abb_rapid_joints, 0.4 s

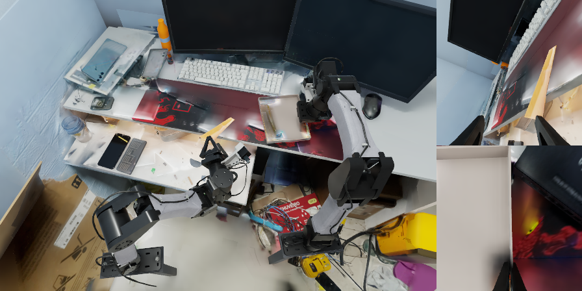R joints -5 101 103 -75 -1 -4, 382 -338 210, 28 0 -96, -2 -100 -1, 2. L joints -65 105 52 49 -68 60, 321 -7 206, 100 4 -1, 1 -44 -90, 58. Camera -97 5 936, 49 -3 -87, -10 -99 -2
T_ROB_R: MoveAbsJ [-5.0,101.1,103.1,-75.4,-0.6,-3.6], vmax, fine, tool0;
T_ROB_R: g_MoveTo 2.4;
T_ROB_L: MoveAbsJ [-65.5,104.8,52.3,49.3,-67.8,59.8], vmax, fine, tool0;
T_ROB_L: g_MoveTo 57.5;

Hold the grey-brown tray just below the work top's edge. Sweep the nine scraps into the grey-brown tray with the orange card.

T_ROB_R: MoveAbsJ [-5.0,101.1,103.1,-75.4,-0.5,-3.6], vmax, fine, tool0;
T_ROB_R: g_MoveTo 0.0;
T_ROB_L: MoveAbsJ [-65.7,108.2,48.9,56.5,-68.4,62.6], vmax, fine, tool0;
T_ROB_L: g_MoveTo 57.7;
